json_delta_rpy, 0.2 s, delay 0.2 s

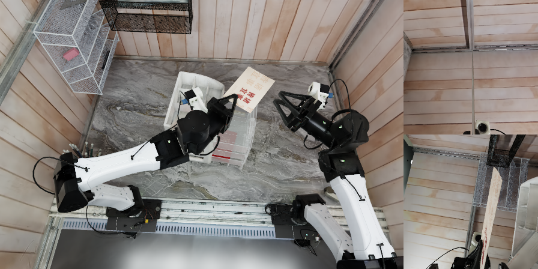R 241 -157 385, 60 79 13, 15 4 -99, 44. L 249 -29 371, 82 -58 -1, -2 -3 100, 1. Camera -166 42 934, 47 2 -88, 4 -100 0

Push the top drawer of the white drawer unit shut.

{"right": {"position": {"x": 6.0, "y": -0.2, "z": -21.2}, "rotation": {"roll": -10.8, "pitch": -13.9, "yaw": 5.7}, "grip": 0.35}, "left": {"position": {"x": -6.7, "y": 6.5, "z": 4.0}, "rotation": {"roll": 13.4, "pitch": -8.2, "yaw": -1.1}, "grip": 0.00}}
